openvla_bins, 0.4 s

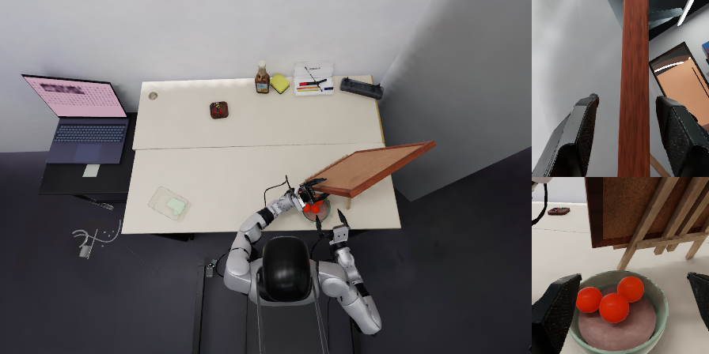R 238 144 966, -24 -88 41, 97 -24 7, 81. L 203 31 848, 74 -35 -58, 49 87 9, 43. Camera 1096, -2 -33 -94

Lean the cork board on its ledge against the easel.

128 128 128 128 128 128 253 128 128 128 128 128 129 155
